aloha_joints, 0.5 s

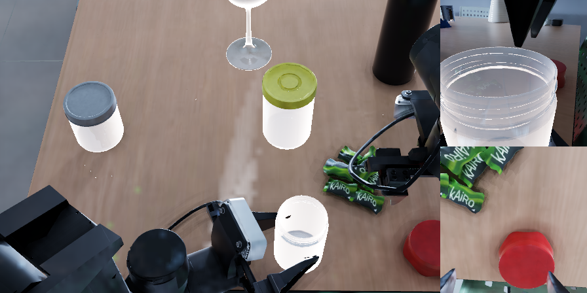R joints 15 112 94 -67 -2 14, 370 -196 86, 4 4 -100, 3 -100 -4, 69. L joints -37 130 43 86 29 3, 334 -41 43, 43 -90 -3, -90 -43 -2, 63. Camera -1 5 705, 58 6 -81, 4 -100 -5
[-0.639, 2.275, 0.746, 1.497, 0.510, 0.057, 0.72, 0.267, 1.956, 1.634, -1.173, -0.030, 0.242, 0.79]

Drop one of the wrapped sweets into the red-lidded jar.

[-0.638, 2.269, 0.742, 1.473, 0.507, 0.055, 0.26, 0.318, 2.014, 1.814, -1.134, -0.046, -0.242, 0.41]
